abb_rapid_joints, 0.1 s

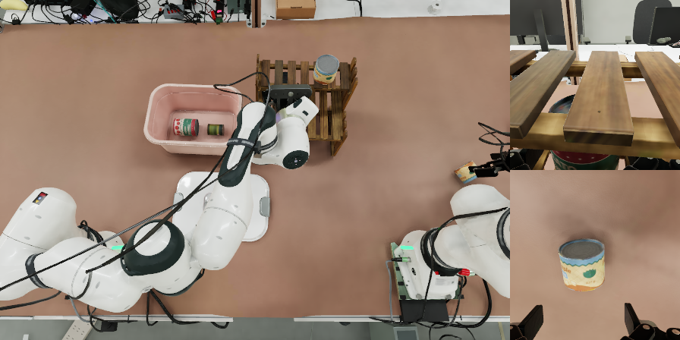R joints -74 -18 32 -168 62 144 58, 276 -727 113, 34 17 -93, -47 89 -1, 90. L joints 68 -81 -108 -94 -6 159 -83, 534 -82 183, 92 2 -38, 2 -100 -1, 89. Camera -78 6 1063, 33 1 -94, 0 -100 -1
T_ROB_R: MoveAbsJ [-73.7,-18.1,32.4,-167.5,61.7,144.2,57.8], vmax, fine, tool0;
T_ROB_R: g_MoveTo 89.6;
T_ROB_L: MoveAbsJ [67.6,-81.1,-108.0,-93.9,-6.1,158.6,-82.6], vmax, fine, tool0;
T_ROB_L: g_MoveTo 89.5;

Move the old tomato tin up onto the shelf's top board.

T_ROB_L: MoveAbsJ [67.9,-82.4,-107.7,-92.6,-6.3,157.8,-84.0], vmax, fine, tool0;
T_ROB_L: g_MoveTo 72.3;
